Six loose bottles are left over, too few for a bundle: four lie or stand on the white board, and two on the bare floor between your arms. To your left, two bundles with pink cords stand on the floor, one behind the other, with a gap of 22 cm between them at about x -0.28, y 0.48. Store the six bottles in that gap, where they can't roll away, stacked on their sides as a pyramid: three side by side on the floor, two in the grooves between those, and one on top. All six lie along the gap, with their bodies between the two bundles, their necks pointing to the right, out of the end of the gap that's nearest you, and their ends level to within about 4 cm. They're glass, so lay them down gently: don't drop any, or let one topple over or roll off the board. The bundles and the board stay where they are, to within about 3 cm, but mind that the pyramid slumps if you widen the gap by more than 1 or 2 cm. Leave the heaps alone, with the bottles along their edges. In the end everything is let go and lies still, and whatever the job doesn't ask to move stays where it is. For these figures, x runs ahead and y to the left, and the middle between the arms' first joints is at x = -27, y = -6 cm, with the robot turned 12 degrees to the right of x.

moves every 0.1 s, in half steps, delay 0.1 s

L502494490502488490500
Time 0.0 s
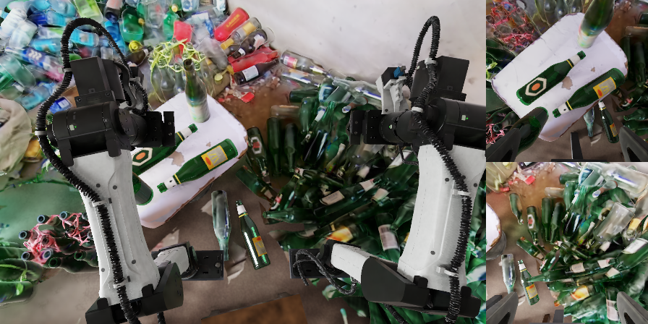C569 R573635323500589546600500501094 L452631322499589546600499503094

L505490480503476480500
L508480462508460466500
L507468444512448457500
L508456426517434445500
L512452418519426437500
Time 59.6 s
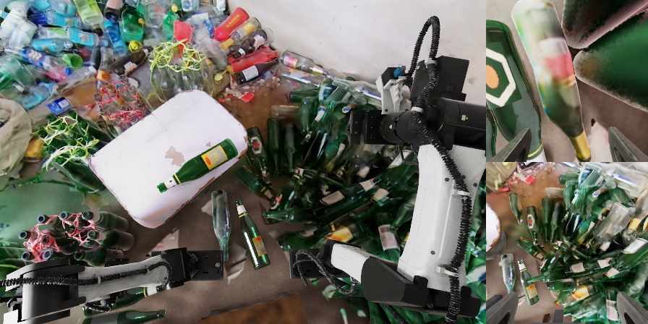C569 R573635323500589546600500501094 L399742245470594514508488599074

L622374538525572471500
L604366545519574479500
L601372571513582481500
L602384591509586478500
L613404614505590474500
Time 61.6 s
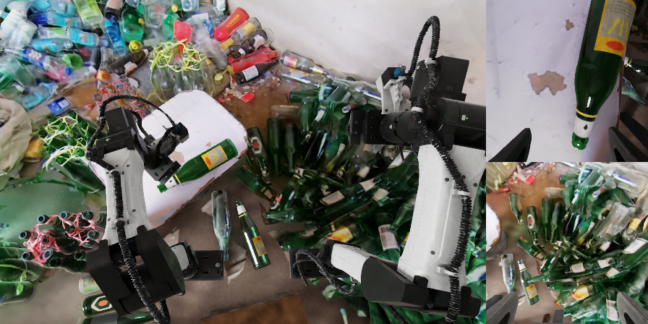C569 R573635323500589546600500501094 L455676323521594528565508424074

L551510474472526503500
L538512468472520503500
L518516457472512503500
L506518450470506503500
L499520446470502503500
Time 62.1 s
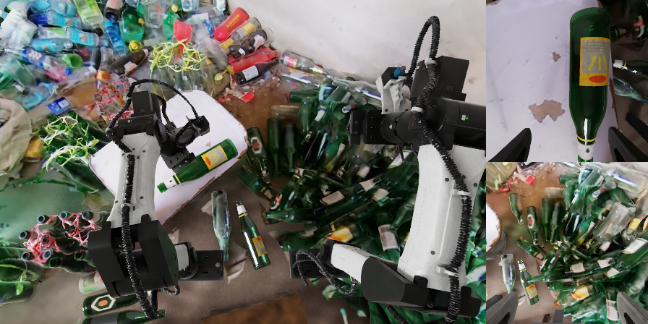C569 R573635323500589546600500501094 L463674327523594526555509417074

L497520446470502503500
L499520446472502503500
L499518448472502503500
L500516450474502501500
L502514456476502499500
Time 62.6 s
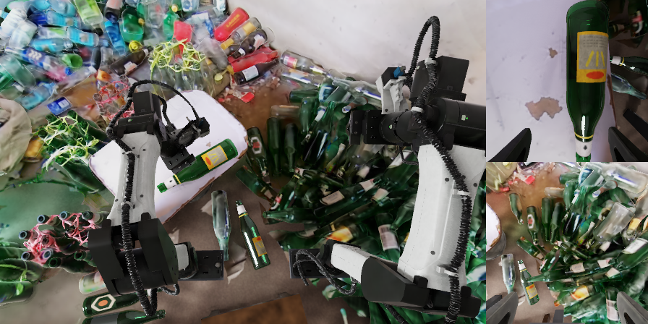C569 R573635323500589546600500501094 L463675326521595522554507416074

L502508464482502499500
L503504472486500499500
L503502480492500498500
L503500488
L500500494
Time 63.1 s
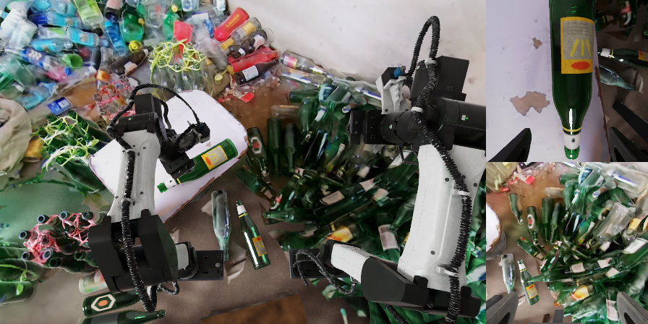C569 R573635323500589546600500501094 L463677321522597513553499415074

hold
hold
hold
hold
L499510514506498502521
L499522528510496504521
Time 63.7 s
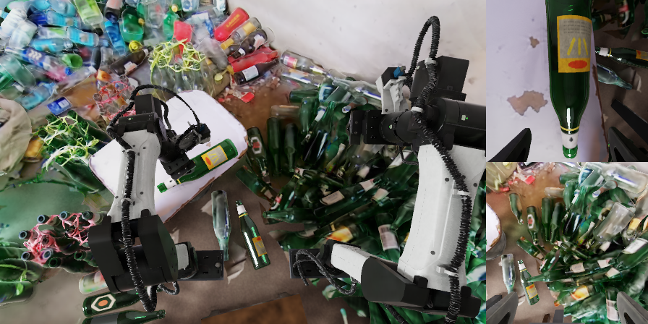C569 R573635323500589546600500501094 L463677321522597512553499415078

L496544538512496507511
L496564542512494509500
L500584532506494508500
L503592524504492508500
L506588510500494508500
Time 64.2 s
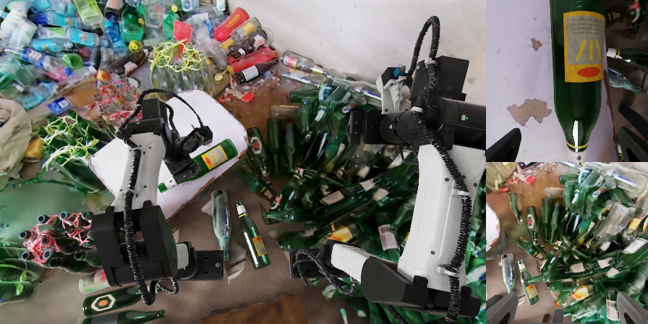C569 R573635323500589546600500501094 L464687323520597514553502415093

L506578500498494508500
L504562496494496506500
L502552490492496504500
L500536494496494504500
L500526494498494504500
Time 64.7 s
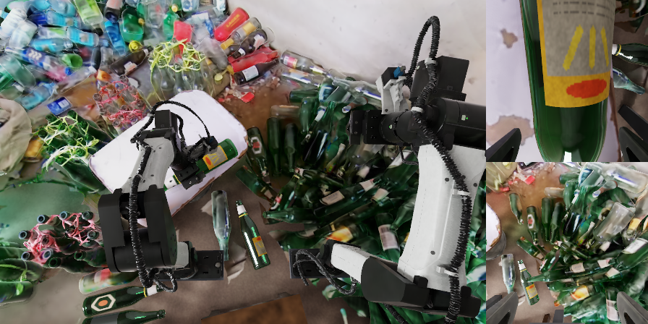C569 R573635323500589546600500501094 L465697321519598510552499415093

L498518500500494504500
L498516500500496504500
L498516500
L498516500
L498514500
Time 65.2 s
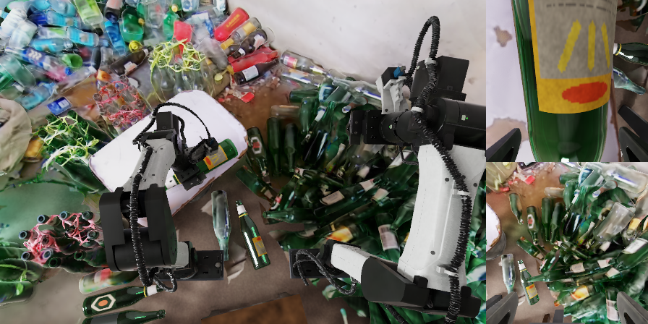C569 R573635323500589546600500501094 L466698321518598509552499415093

L498510500
L498506500
hold
hold
hold
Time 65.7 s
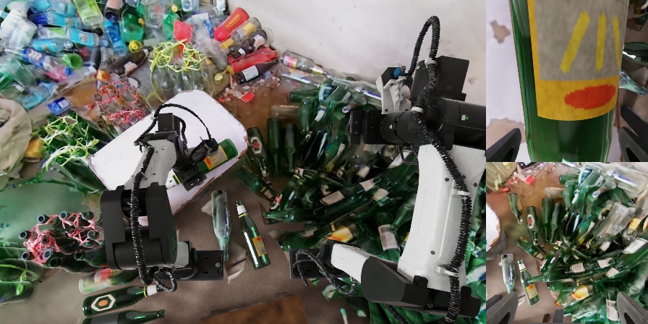C569 R573635323500589546600500501094 L465699321516598510554499416093

hold
L500500498500500500460
L500500498500500500460
L500500500500500500460
L502498500500500498460
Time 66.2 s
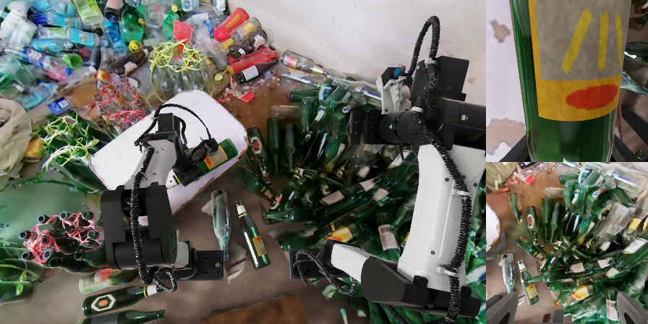C569 R573635323500589546600500501094 L465699321516598510554500416061

L502498500500500498460
L502498500500500498460
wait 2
L504484492496498498490
L507472484492498496490
L499446488496490494490
L490422496498482494490
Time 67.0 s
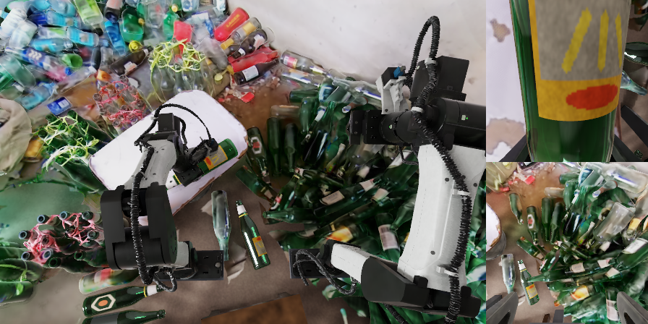C569 R573635323500589546600500501094 L465699321516598508554498416061

L456408498506462496490
L424400504514444499490
L384404498520424503490
L364414489520416507490
L349428473517410511490
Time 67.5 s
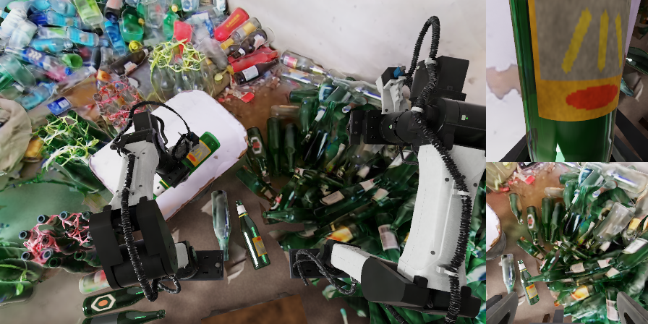C569 R573635323500589546600500501094 L453690317514598511577496436061

L340434462517406513490
L336440450519404517490
L335442442521404519490
L339444430523406523490
L340446424525406527490
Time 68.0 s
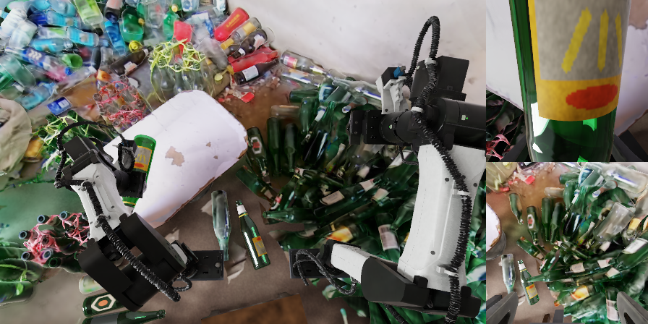C569 R573635323500589546600500501094 L420686302499599516600501502061

L340448414526408533490
L340448406526408537490
L345448392526410541490
L350446382524410545490
L354446369524412551490
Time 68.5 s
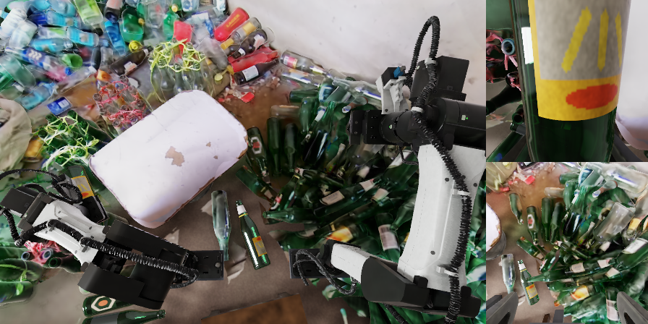C569 R573635323500589546600500501094 L396685278479597516579507561061

L355442359523412557490
L359444345521412563490
L362444335519412567490
L380470332513418563490
L396496333511422559490
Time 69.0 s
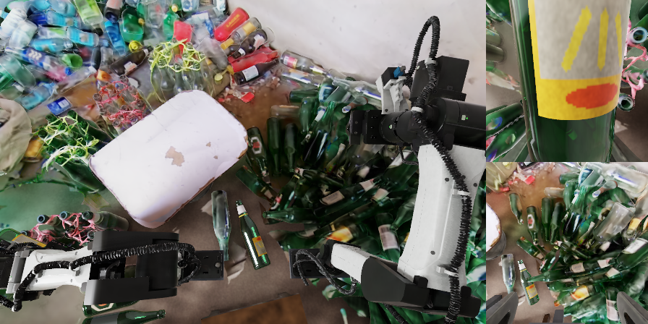C569 R573635323500589546600500501094 L380687247456590504528509596061

L425542360508432544490
L444568385508442536490
L460588422507452528490
L469598442505460524490
L480596465503466520490
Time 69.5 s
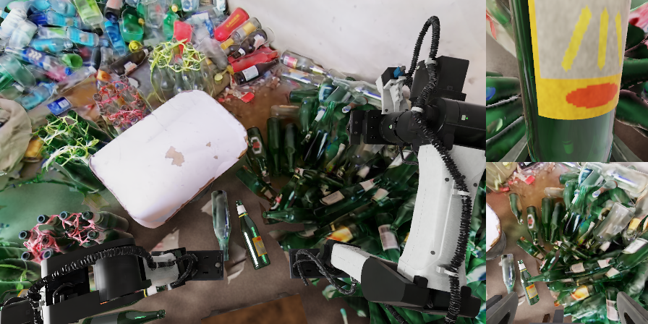C569 R573635323500589546600500501094 L385716231462593497491500600061

L487596475501470516490
L489580485499476514490
L490572492499480514490
L488554493497486512490
L490546498496490510490
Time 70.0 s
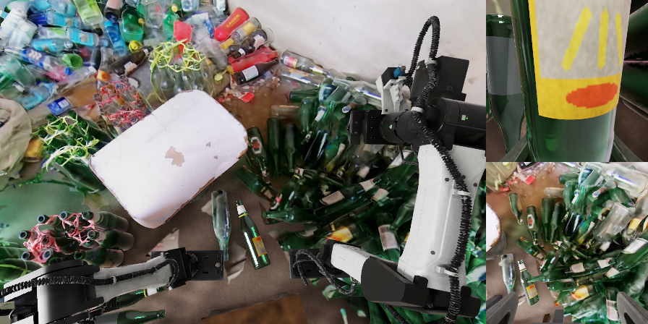C569 R573635323500589546600500501094 L399741235477597501477494597061

L486530495496494510490
L486522497494498510490
L474504491493498514490
L465494486491498516490
L457486482491498518490
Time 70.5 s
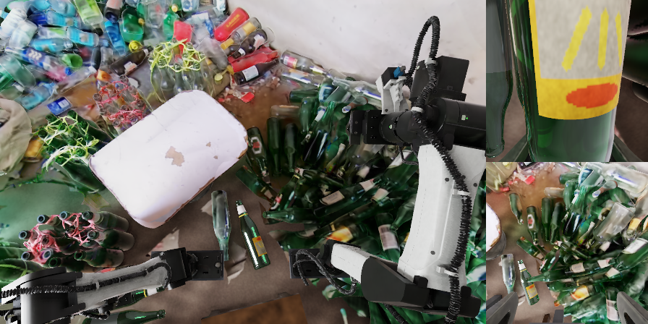C569 R573635323500589546600500501094 L404748237483598503475493597061

L455486482491500518490
L457486482491500518490
L459488482491500516490
L461488482491500516490
L467490486493500512490
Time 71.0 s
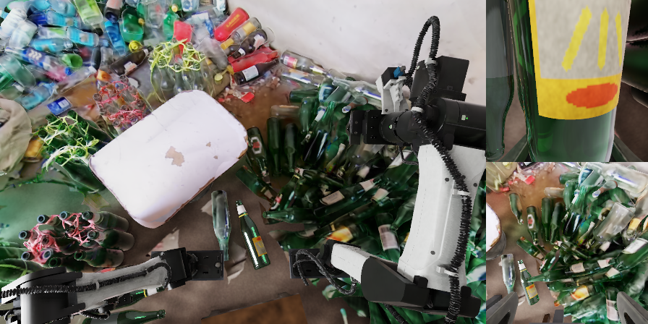C569 R573635323500589546600500501094 L402747237479598501475493597061

L475490489496500510490
L480492493498500506490
L486494495
L490494496
L494496498
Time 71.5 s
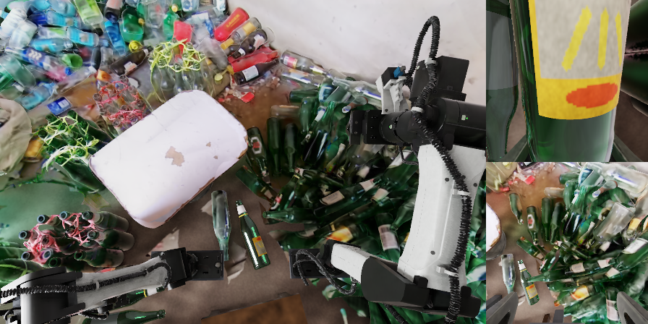C569 R573635323500589546600500501094 L399747235476597500475494597061

L496496498
L496496498
L496496498
hold
hold
hold
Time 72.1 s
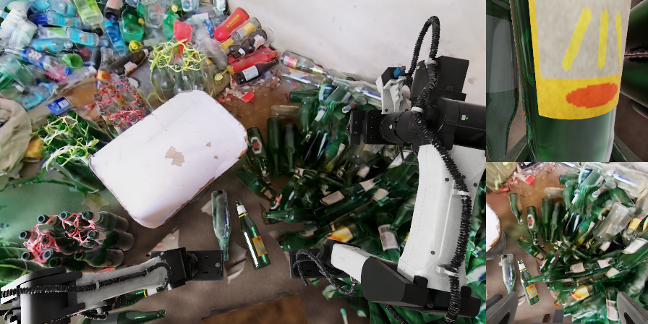C569 R573635323500589546600500501094 L399747235475597499475494597061

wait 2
L504500502
L504502502
L504502502
L510504504
L514508507500500496490
L516508507
L520512509502500494490
L523516511502500492490
L525516513502500492490
L527522513502500490490
L531526516503500486490
L531528516503500486490
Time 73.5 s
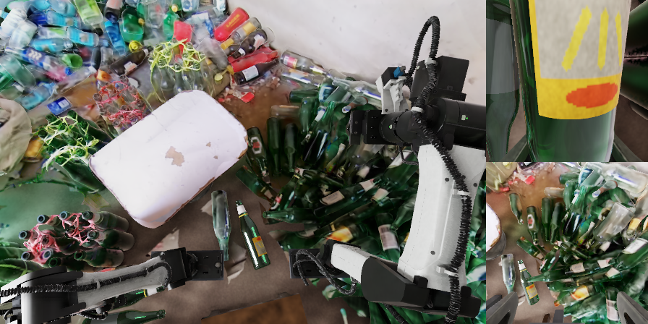C569 R573635323500589546600500501094 L398746235475597499475495597061

L531534514505498486490
L531538514505498488490
L529536511503498488490
L524536509502498492490
L516534507
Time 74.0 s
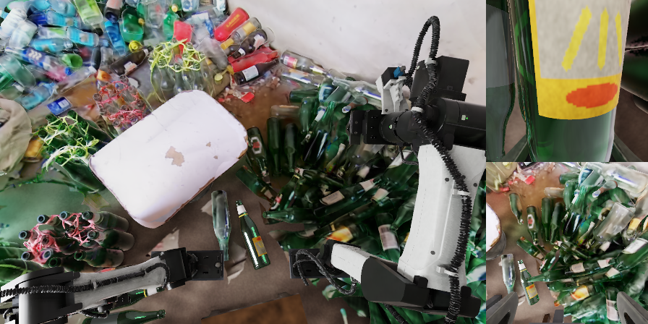C569 R573635323500589546600500501094 L401749236479598500475495597061

L512532507
L510532506
L510532506
L510530506
L512524507
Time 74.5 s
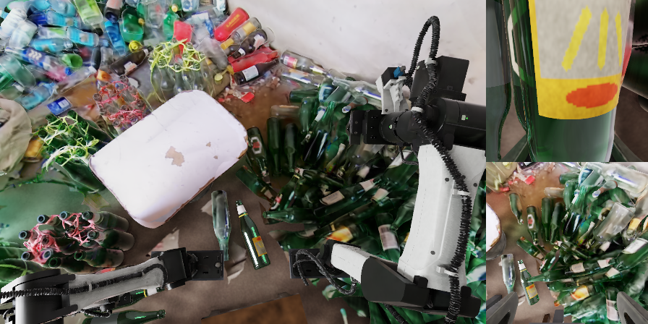C569 R573635323500589546600500501094 L401752236479598500475495597061

L512520507
L512518507
L512518507
L514520507
L514516507
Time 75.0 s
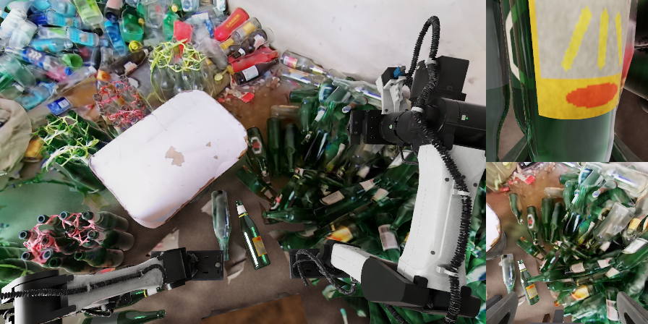C569 R573635323500589546600500501094 L401754237479598500475495597061

L510510504
L504504502
L506502500
L506502502
L508502502
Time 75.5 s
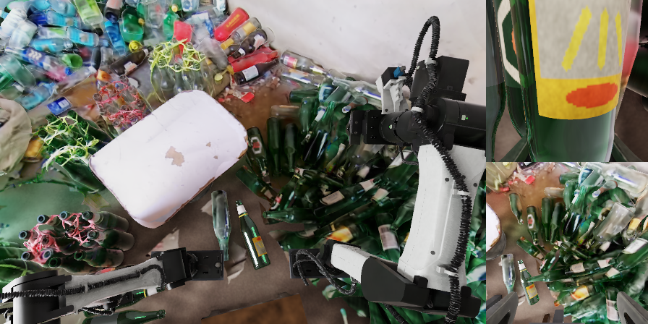C569 R573635323500589546600500501094 L402755237479598500474495597061

L508502502
L508502500
L508502502
L506502502
L506502502
L508502500
L506502500
L506502500
L506502502
L506502500
L506502500
L504500502
L504500502
L504500502
L504500502500500498516
L504500502500500498516
L504500500500500498515
L504500500
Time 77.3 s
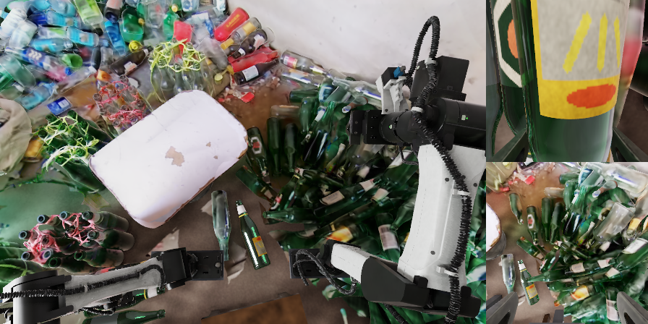C569 R573635323500589546600500501094 L402755237480598500474495597076

L504500500
L504500500
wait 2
L518492505502500492500
L530486507505502486500
L542466510505502480500
L544448510505504478500
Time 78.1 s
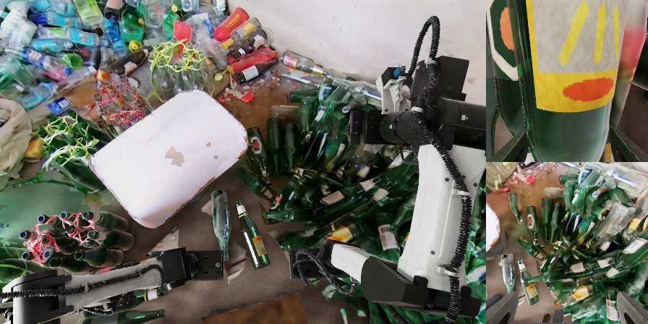C569 R573635323500589546600500501094 L405754238485599501474495596076

L562426509505508472500
L584416510506512462500
L595398513502518458500
L601384515500520458500
L579368522493524470500
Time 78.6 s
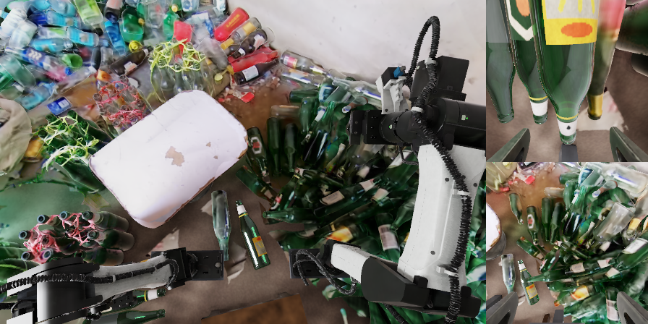C569 R573635323500589546600500501094 L413736239497600502478497597076

L559360529489528477500
L540360548487536485500
L527364557485538489500
L521374571486540495500
L524382579486540499500
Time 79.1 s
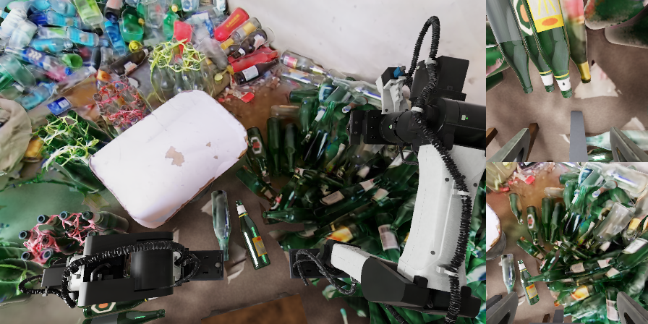C569 R573635323500589546600500501094 L415709250495600494504506600076

L537400594488542501500
L543412600490542504500
L557432603494542502500
L565446599496542502500
L579462594496540500500
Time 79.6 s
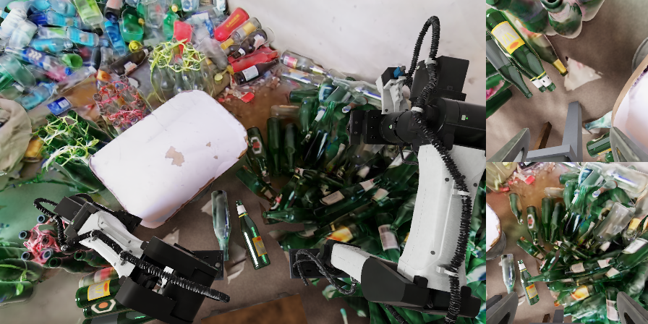C569 R573635323500589546600500501094 L424695274490599493543511590076

L586468592498540502500
L594476587500540502500
L598480583504538502500
L608488575504538502500
L617496574506536502500
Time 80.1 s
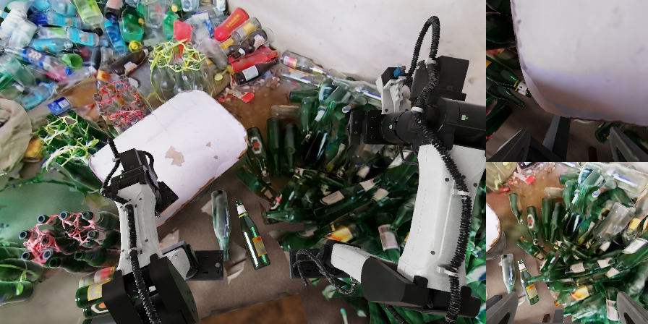C569 R573635323500589546600500501094 L446693293488599497574511566076

L629504566510536500500
L639510567516536499500
L653522560522536495500
L668534552527538489500
L674552537529538483500
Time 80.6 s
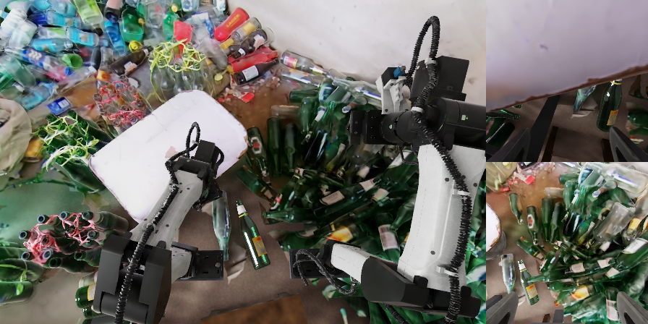C569 R573635323500589546600500501094 L477699300488599503594510533076

L677570521529538477500
L652598495521536481500
L631616484515534483500
L575626484508522490500
L531630487504510496500
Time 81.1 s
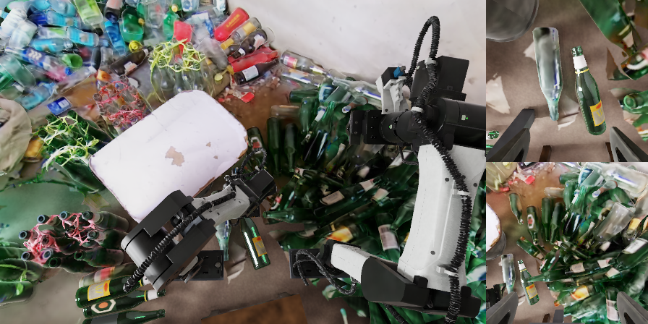C569 R573635323500589546600500501094 L502720293493599510600506503076

L488614491500498500500
L468602494500492502500
L458576496500488502500
L452562496498486506500
L454544492496488506500
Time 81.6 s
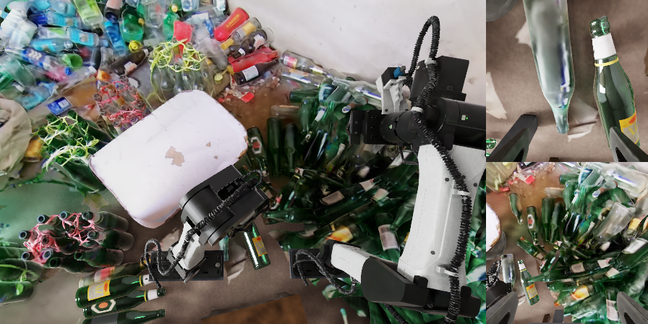C569 R573635323500589546600500501094 L494739287486599503599514504076

L459532486494490508500
L472518491496494506500
L486508497
L494504504
L494502504
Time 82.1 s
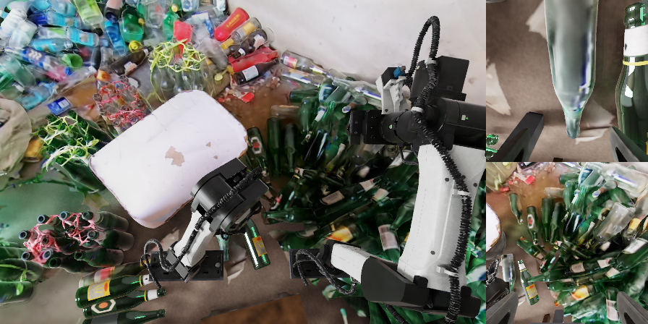C569 R573635323500589546600500501094 L488744284482598499598518508076

L492502502
L492502502
L494502502
L494502500
hold
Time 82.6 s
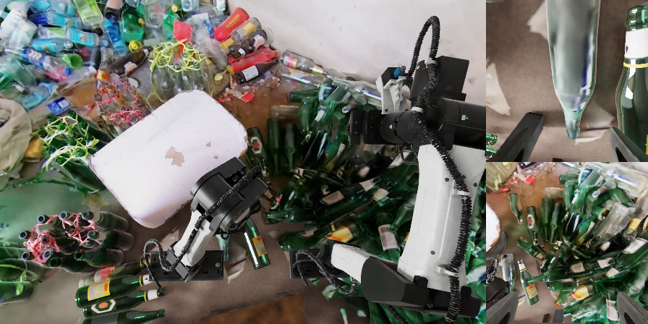C569 R573635323500589546600500501094 L487744284482598499598518510076

hold
hold
hold
L513512517508502492518
L528524533517502485518
L540538546525502477509
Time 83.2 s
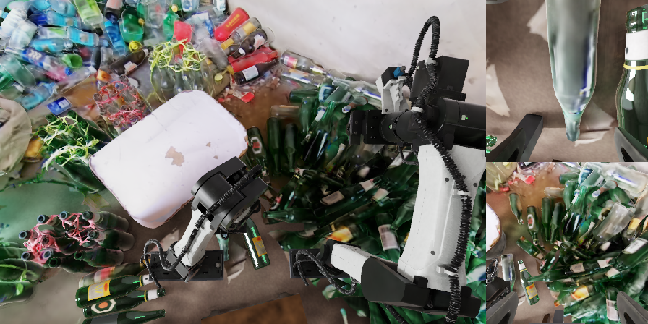C569 R573635323500589546600500501094 L488745285483599500598517510089

L547544554529502471500
L543552552529502471500
L536556546529502471500
L517558525521502479500
L504556510515502485500
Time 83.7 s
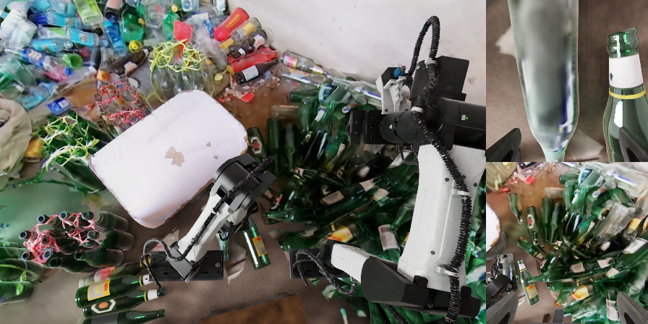C569 R573635323500589546600500501094 L490758290494599512599505511093

L496544500508502490500
L492538494504500494500
L493526490502500496500
L491522488498500498500
L498512496
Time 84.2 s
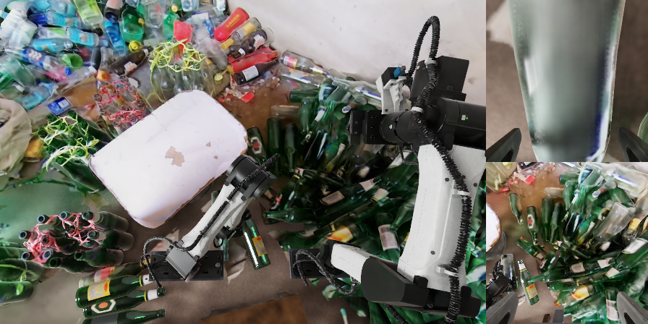C569 R573635323500589546600500501094 L485767285492599510599506512093

L506506502
L512502507502502494500
L512500507502502496500
L512500505
L510500502
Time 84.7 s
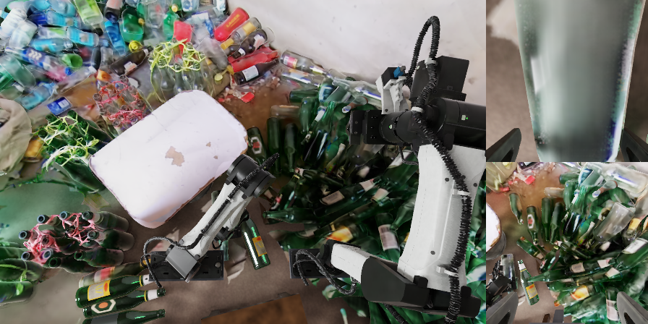C569 R573635323500589546600500501094 L485767285493599511599506512093

L510500502
L510500504
L508500504
L508500504
L508500502
L506500502
L506500502
L504500500
L504500500
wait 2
L502500500500500498460
L502500500500500498460
L500500500500500498460
L500500498500500500460
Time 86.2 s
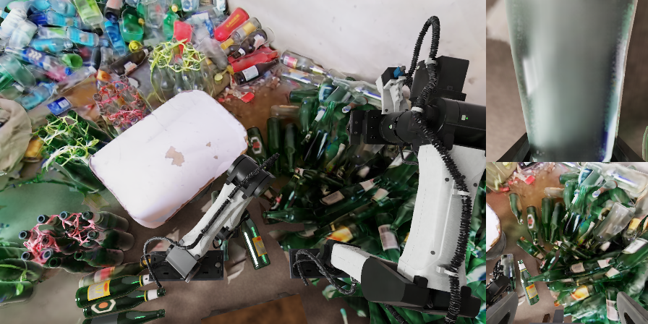C569 R573635323500589546600500501094 L485767285494599511599505512064

L500500498500500500460
L500500500500500500460
L498500498
hold
L490488492498502504490
L483478485494502508490
L473460477489508513490
L465444472485512517490
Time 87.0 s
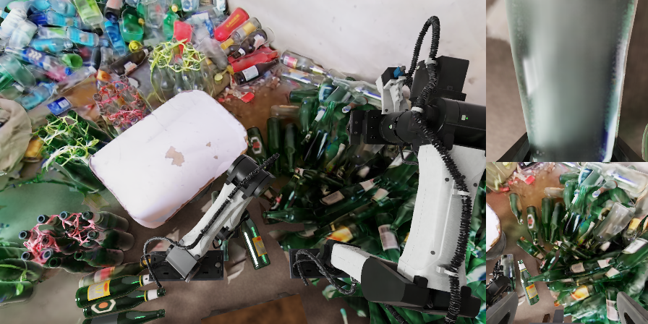C569 R573635323500589546600500501094 L485766284494599509599505512064

L458436468481520523490
L450438463475526527490
L444438455466536530490
L439436447460542532490
L443422447454552532490
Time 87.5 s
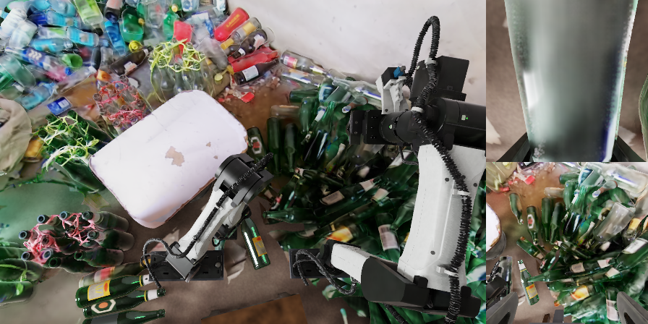C569 R573635323500589546600500501094 L483756282487599501599513493064

L448408451450562530490
L477388475457574518490
L500376494462582506490
L525360517470586491490
L539350528475586483490
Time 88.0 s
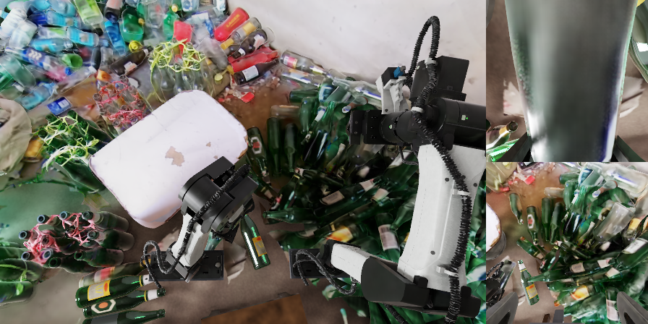C569 R573635323500589546600500501094 L486737283483598494586511451064

L529338523477586477490
L517332519479586475490
L485332517485578475490
L467334520493572476490
L427352524501554480490
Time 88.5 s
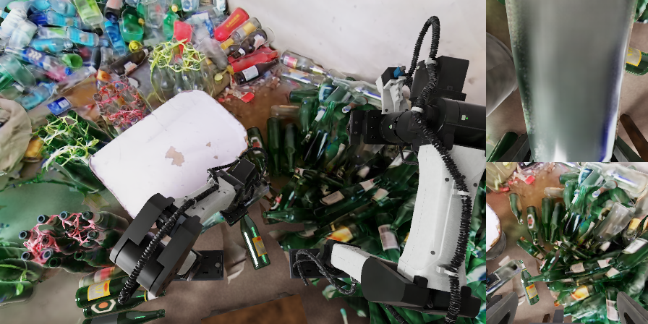C569 R573635323500589546600500501094 L491706295501600498557498418064

L403368527507542482490
L373398516506524490490
L360418505504516494490
L354438487502506496490
L355448477502500498490
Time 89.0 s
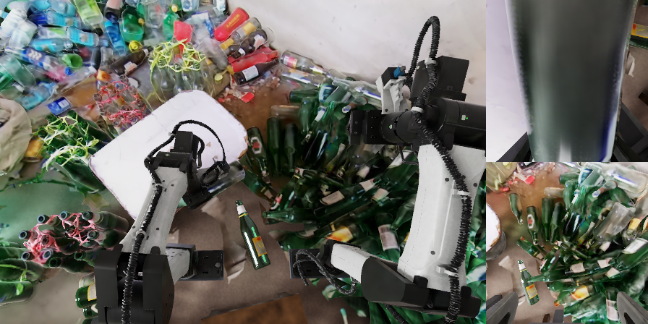C569 R573635323500589546600500501094 L467691301505600502554499416064

L362456459506494498490
L364462447506488498490
L376468426508480498490
L384470414508474498490
L403472401510462498490
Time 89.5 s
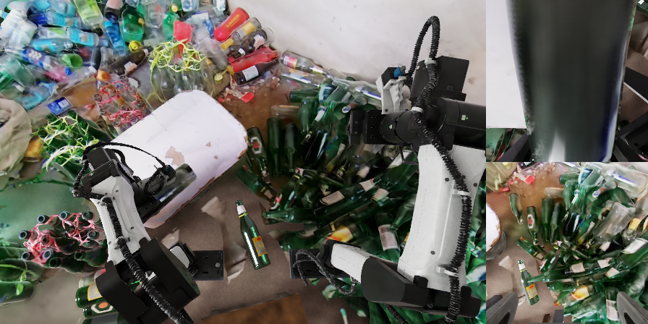C569 R573635323500589546600500501094 L433688288503600503574500432064

L417472394514454499490
L429472390520440501490
L435470391526428503490
L445474391532408510490
L445476391533392518490
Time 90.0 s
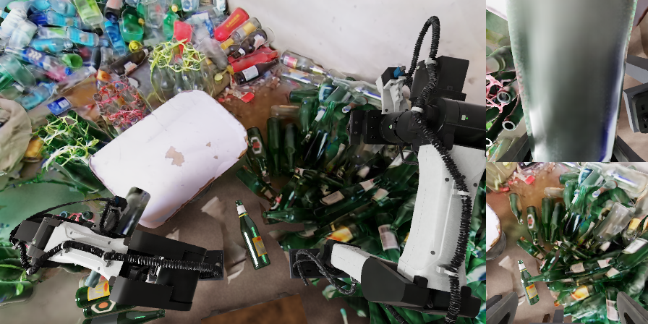C569 R573635323500589546600500501094 L416688261500600510598502479064

L437476391535376528490
L431480390536362534490
L413476392536358544490
L393468391531358554490
L371464386523360565490
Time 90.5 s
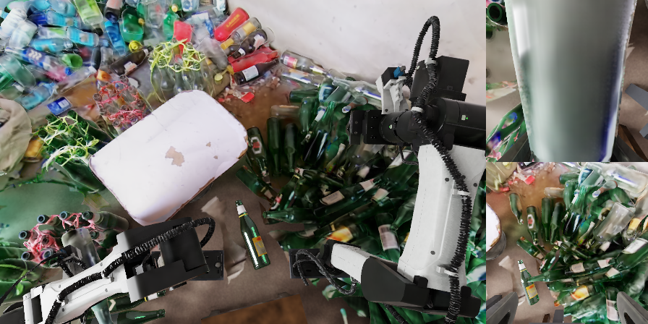C569 R573635323500589546600500501094 L406689236474596510577514563064

L360462377516362573490
L376500384513372565490
L392530385509380557490
L429580406506398536490
L452610424503412522490
